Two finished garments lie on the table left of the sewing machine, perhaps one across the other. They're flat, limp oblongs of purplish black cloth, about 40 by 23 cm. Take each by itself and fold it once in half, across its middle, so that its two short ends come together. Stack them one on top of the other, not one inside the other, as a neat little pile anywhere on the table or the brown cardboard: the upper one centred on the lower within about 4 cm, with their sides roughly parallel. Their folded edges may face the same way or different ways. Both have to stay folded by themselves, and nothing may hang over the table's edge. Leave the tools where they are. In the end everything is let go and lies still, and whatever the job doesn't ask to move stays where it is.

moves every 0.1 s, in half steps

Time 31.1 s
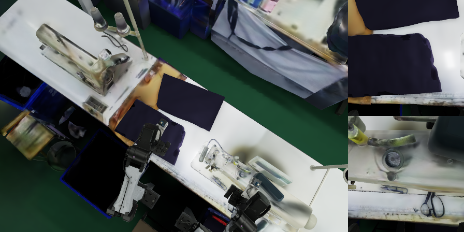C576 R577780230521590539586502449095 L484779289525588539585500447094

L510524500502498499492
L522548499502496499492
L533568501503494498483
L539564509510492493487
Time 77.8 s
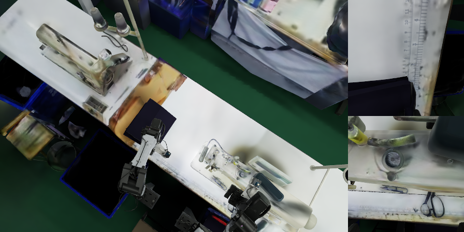C576 R577780230521590539586502449095 L469842282488598483449479417009

L497500490494498502492
L499498491494498502492
L500496493
L500496493
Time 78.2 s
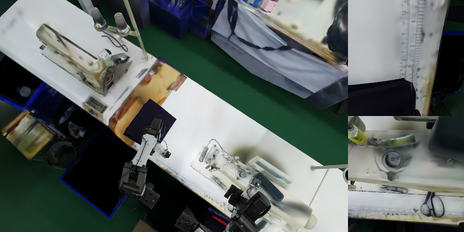C576 R577780230521590539586502449095 L468842282488597481450477417009

L499496496
hold
hold
L502498503
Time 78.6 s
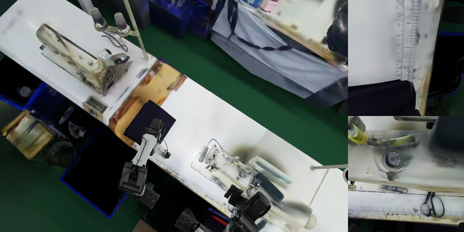C576 R577780230521590539586502449095 L468842281487597479450475417009

L502498503
L502498503
L501498504
L501500504
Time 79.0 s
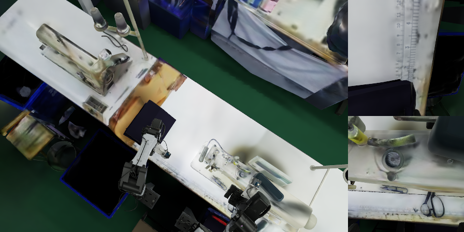C576 R577780230521590539586502449095 L468842281487597479450475417009

L502500503
L502500503
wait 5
L501500504502500499526
L501500504502500499526
L500500503502500499519
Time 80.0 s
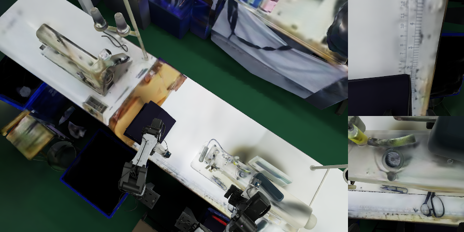C576 R577780230521590539586502449095 L469842281488597480450477417033

hold
L496500498
L495498496
L498474501
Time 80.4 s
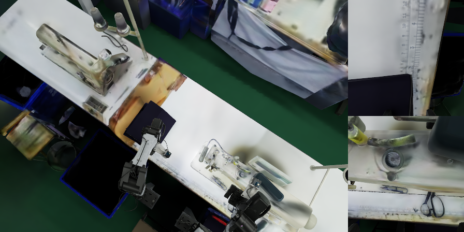C576 R577780230521590539586502449095 L469841282488597480450477417033

L502448506
L501426514
L498416514
L492432503496486498505
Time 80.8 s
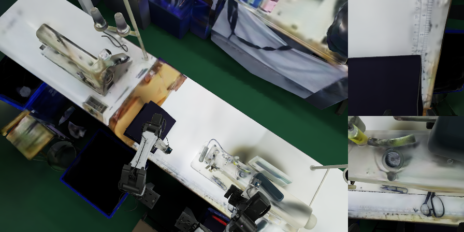C576 R577780230521590539586502449095 L470833287489598484450481416033

L490450493497472495505
L486466488496460491500
L487466495500452490500
L491460504506450488500
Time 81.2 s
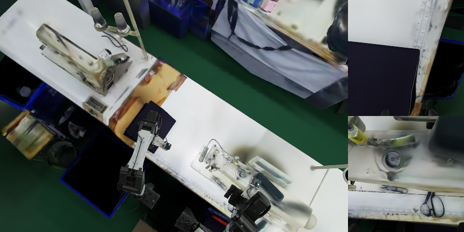C576 R577780230521590539586502449095 L469826288496598483464483408037

L494460509509448486500
L493460510508448484500
L492462513508448484500
L493464515508448484500
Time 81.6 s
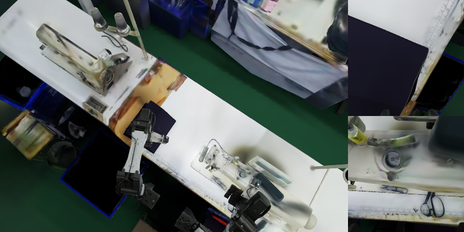C576 R577780230521590539586502449095 L467821291506599488487489401037

L494464516511448485500
L494462516511448485500
L495462521513446483500
L493462525513446483500
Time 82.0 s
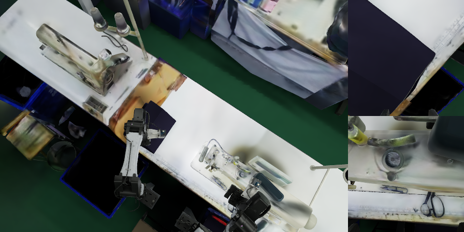C576 R577780230521590539586502449095 L466817293515599495511493401037

L493462525513446483500
L494462529516446484500
L494460529516446484500
L493460532517446483500
